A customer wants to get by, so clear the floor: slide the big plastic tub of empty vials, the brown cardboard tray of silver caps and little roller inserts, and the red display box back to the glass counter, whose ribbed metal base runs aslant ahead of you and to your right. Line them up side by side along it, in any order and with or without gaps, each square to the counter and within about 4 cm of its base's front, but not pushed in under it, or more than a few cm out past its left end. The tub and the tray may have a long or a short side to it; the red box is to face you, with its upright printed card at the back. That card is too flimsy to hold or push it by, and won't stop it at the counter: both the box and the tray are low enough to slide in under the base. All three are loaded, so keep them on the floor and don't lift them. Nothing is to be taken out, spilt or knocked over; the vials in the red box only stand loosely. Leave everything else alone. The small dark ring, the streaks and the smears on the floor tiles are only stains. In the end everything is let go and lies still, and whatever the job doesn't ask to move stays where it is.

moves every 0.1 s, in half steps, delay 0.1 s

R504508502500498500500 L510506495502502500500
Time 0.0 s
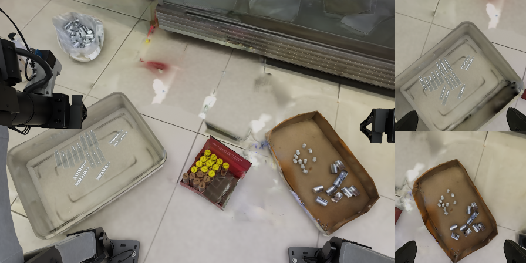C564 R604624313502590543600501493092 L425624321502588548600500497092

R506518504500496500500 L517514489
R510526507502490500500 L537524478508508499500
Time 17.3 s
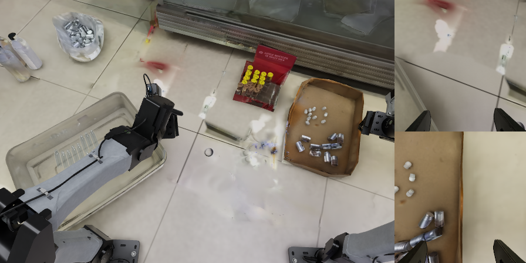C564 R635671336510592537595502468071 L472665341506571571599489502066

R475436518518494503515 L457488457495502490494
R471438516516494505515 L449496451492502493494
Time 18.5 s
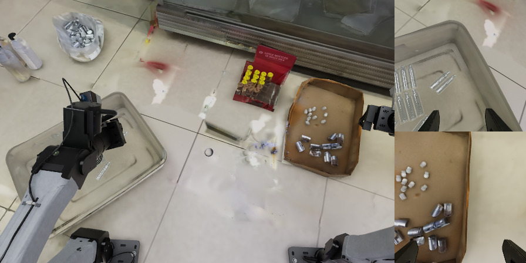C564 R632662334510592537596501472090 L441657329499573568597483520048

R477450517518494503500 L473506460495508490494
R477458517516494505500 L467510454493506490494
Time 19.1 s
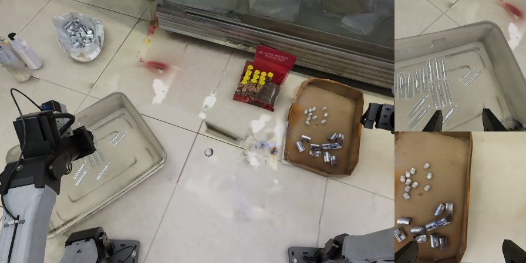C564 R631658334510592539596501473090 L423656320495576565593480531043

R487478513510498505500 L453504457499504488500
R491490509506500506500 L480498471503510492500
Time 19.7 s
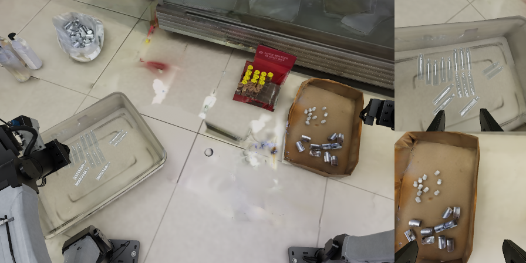C564 R628655336507590544597505475090 L407659311493580560588477541037

L477490487510510495500
L469492482508506494500
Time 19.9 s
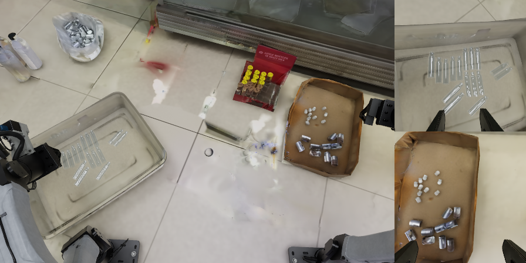C564 R628655336507589544597505475090 L403660309493580559587476543037

L452496477507502492500
L475492488508506496500
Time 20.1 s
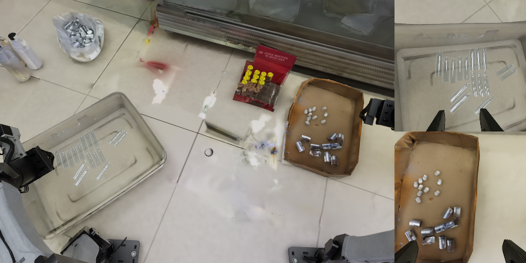C564 R628655336507589544597505474090 L397661306493581558585474546037

L473494492510508495500
L465496488510506495500
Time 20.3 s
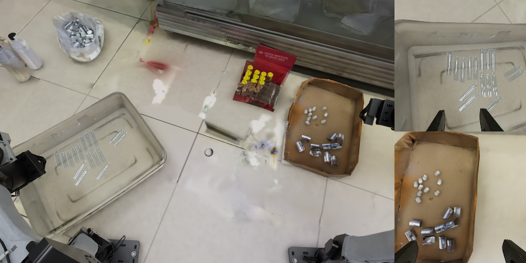C564 R628655336507589544597505474090 L393662304493581558584474548037

L449504481510500493500
L473498492510504495500
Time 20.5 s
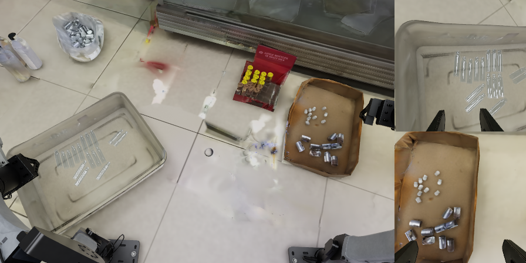C564 R628655336507589544597505474090 L388664302492582557582472550037

L472496494510504497500
L462496494512504497500
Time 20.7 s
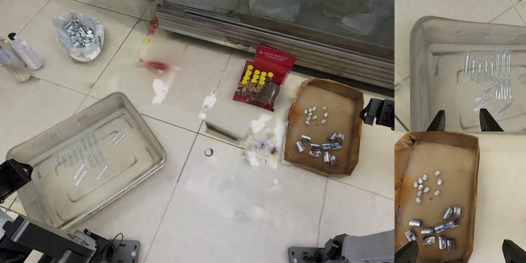C564 R628655336507589544597505474090 L384666300493582556580471552037

L453500491510500497500
L464500496510502497500
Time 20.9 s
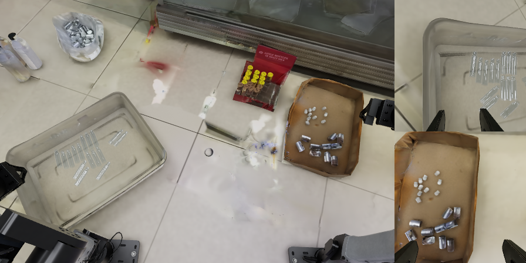C564 R628655336507589544597505474090 L379667297493583556578470555037

L472494502512504499500
L476490505512504501500
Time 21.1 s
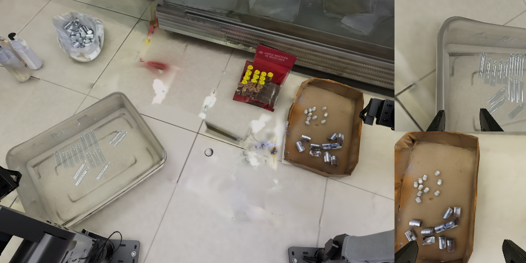C564 R628655336507589544597505474090 L375669296493583555577469556037

L480490507512504501500
L487488509512504501500
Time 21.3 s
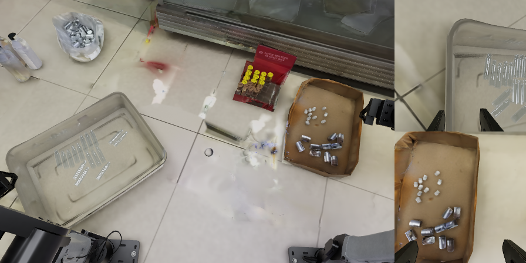C564 R628655336507589544597505474090 L373670295493583555576469557037

L491486509512504501500
L493486510512506501500
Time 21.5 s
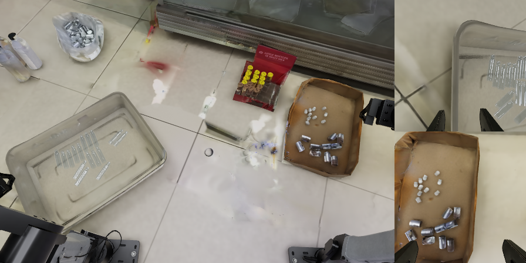C564 R628655336507589544597505474090 L371671294493583555575469558037

L491486511512504501500
L491486513512504501500
